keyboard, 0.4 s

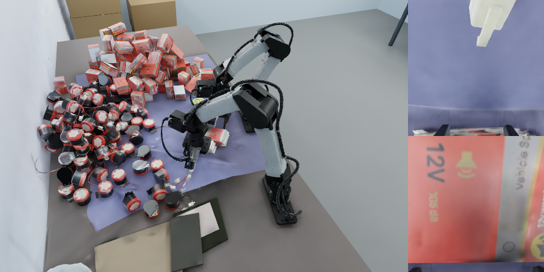R 57 867 984, -5 97 -25, -97 1 26, 78. L -17 863 815, 7 96 27, -96 -1 29, 40. Camera 886, 0 69 73, 100 0 0

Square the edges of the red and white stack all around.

L> f1 l1
